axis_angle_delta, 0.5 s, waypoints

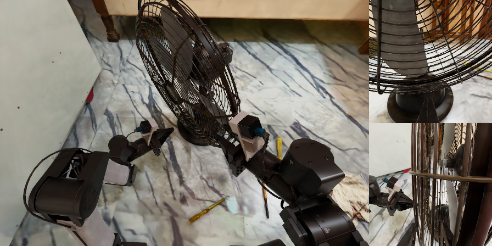R 273 -81 335, 75 62 -22, 65 -75 11, 32. L 381 67 152, 55 -83 4, -83 -55 -1, 0. Camera 61 0 715, 53 3 -85, 3 -100 -2

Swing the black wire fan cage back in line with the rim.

right position: 1.2 0.8 -1.0; rotation: 0.61 -0.79 0.02 5.2; gripper: 2.5
left position: 1.6 -2.8 0.6; rotation: -0.16 -0.11 -0.98 6.2
